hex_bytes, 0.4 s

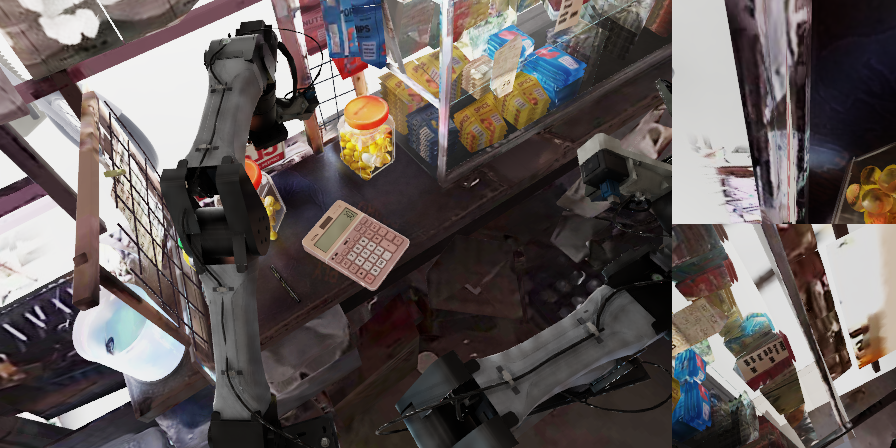R 278 397 378, -20 -15 97, 46 -89 -4, 92. L -238 580 598, -28 92 27, 44 38 -81, 2. Camera 713, -13 82 56, 99 15 0

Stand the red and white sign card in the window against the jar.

80080080080080080000F7FE7ED7E780080C808905
